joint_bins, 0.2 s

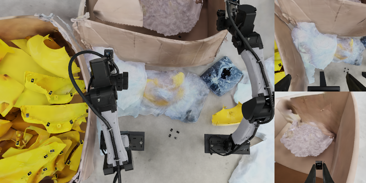R joints 9 120 113 -30 -5 -4, 587 -155 549, 78 22 -58, 27 -96 0, 10. L joints 13 76 98 -85 7 11, 268 305 617, 48 -1 -88, 0 -100 1, 92. Camera 58 195 1504, 17 1 -99, 3 -100 0

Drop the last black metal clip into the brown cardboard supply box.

129 132 133 127 129 129 16 128 128 128 128 128 128 255
